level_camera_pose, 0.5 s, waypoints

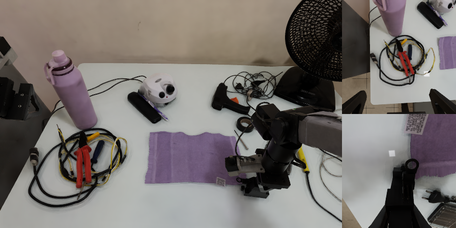R 255 573 267, 1 100 -6, 13 6 99, 31. L -319 319 308, 4 87 48, 100 -1 -5, 92. Camera 637, 0 74 68, 100 0 0
R564643317501600494513506599031 L420580327504587548600499495092

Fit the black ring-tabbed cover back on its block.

R564646317500600497511503599000
